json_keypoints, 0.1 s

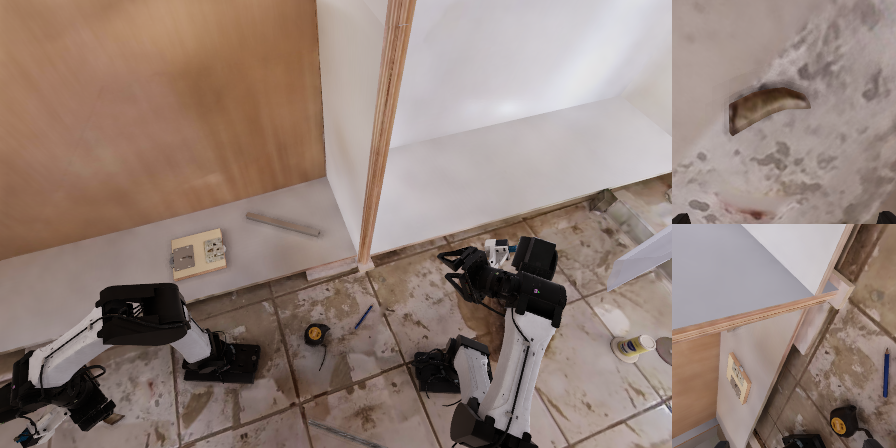R 166 -241 292, 56 56 -61, -43 -43 -79, 60. L -120 557 97, -4 10 -99, 63 78 5, 85. Camera -184 4 992, 54 1 -84, 4 -100 1
{"right": {"points": [98.1, -308.5, 364.8, 182.8, -224.2, 323.5, 148.6, -258.5, 260.3]}, "left": {"points": [-115.4, 545.0, 215.9, -87.3, 597.8, 99.4, -153.2, 516.2, 93.8]}}

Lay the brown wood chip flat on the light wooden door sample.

{"right": {"points": [98.0, -308.5, 364.9, 182.6, -224.1, 323.6, 148.6, -258.4, 260.4]}, "left": {"points": [-134.8, 548.2, 200.6, -112.0, 598.8, 81.7, -160.2, 504.2, 79.6]}}
